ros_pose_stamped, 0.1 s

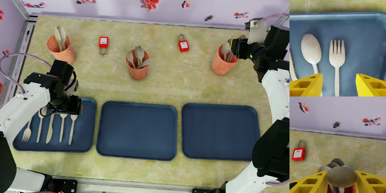R 550 -350 182, 78 16 -60, 18 -98 -3, 31. L 280 261 66, 0 -1 -100, 2 -100 1, 39. Camera 57 -23 879, 34 1 -94, 7 -100 1
right_pose: {position: {x: 0.5496, y: -0.3497, z: 0.1820}, orientation: {x: -0.892, y: -0.074, z: -0.442, w: 0.053}}
right_gripper: {position: 0.0314}
left_pose: {position: {x: 0.2802, y: 0.2605, z: 0.0663}, orientation: {x: 1.000, y: 0.009, z: -0.002, w: 0.003}}
left_gripper: {position: 0.0394}

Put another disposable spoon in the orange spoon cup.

right_pose: {position: {x: 0.5473, y: -0.3400, z: 0.1482}, orientation: {x: -0.906, y: -0.084, z: -0.410, w: 0.067}}
right_gripper: {position: 0.0000}
left_gripper: {position: 0.0400}
